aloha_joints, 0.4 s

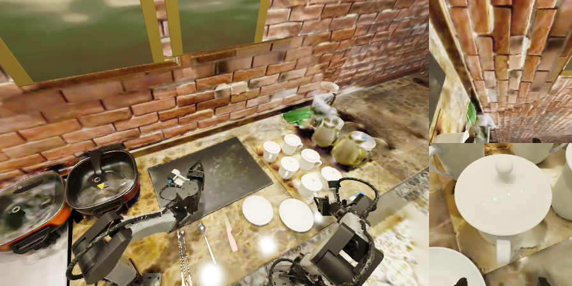R joints -53 74 37 -15 -39 -40, 270 -487 120, 79 1 -62, 2 -100 1, 49. L joints -47 90 43 45 -38 -90, 373 59 253, 99 -16 -2, 2 -1 100, 40. Camera -109 25 900, 69 -4 -72, -4 -100 1
[-0.826, 1.569, 0.756, 0.790, -0.667, -1.576, 0.43, -0.917, 1.300, 0.643, -0.258, -0.679, -0.700, 0.53]

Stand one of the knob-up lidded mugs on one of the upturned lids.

[-0.826, 1.569, 0.756, 0.790, -0.667, -1.576, 0.44, -0.832, 1.465, 0.592, -0.006, -0.618, -0.612, 0.52]
